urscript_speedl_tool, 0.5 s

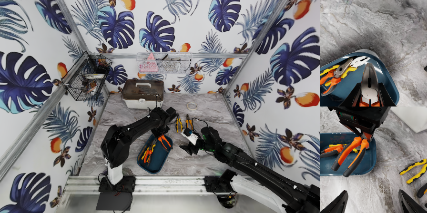R 144 660 257, -68 62 39, 50 0 87, 76. L -6 700 320, -9 99 8, 83 3 56, 23. Camera 802, 0 78 62, 100 0 0

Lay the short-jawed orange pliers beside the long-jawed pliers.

speedl(in_tool([0.000, 0.000, -0.001, 0.00, 0.00, 0.00]), a=5) # right
rq_move(48) # right
speedl(in_tool([0.026, 0.026, 0.003, 0.06, 0.00, -0.53]), a=5) # left
rq_move(255) # left
